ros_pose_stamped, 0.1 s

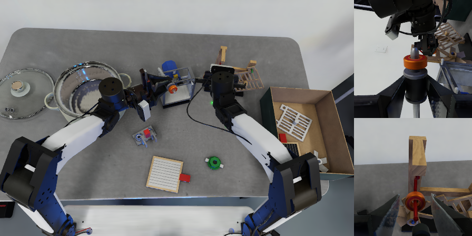R 514 -197 184, 91 -13 -39, -14 -99 0, 40. L 425 -17 237, 44 -90 -1, -14 -5 -99, 27. Camera 15 -4 852, 42 -6 -90, -1 -100 6
right_pose: {position: {x: 0.5141, y: -0.1973, z: 0.1836}, orientation: {x: 0.832, y: -0.058, z: 0.551, w: 0.037}}
right_gripper: {position: 0.0397}
left_pose: {position: {x: 0.4253, y: -0.0169, z: 0.2368}, orientation: {x: -0.212, y: 0.679, z: -0.695, w: 0.106}}
left_gripper: {position: 0.0265}

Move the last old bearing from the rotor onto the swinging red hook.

right_pose: {position: {x: 0.5043, y: -0.1967, z: 0.1862}, orientation: {x: 0.832, y: -0.060, z: 0.550, w: 0.038}}
right_gripper: {position: 0.0404}
left_pose: {position: {x: 0.4253, y: -0.0169, z: 0.2368}, orientation: {x: -0.212, y: 0.679, z: -0.694, w: 0.106}}
left_gripper: {position: 0.0000}
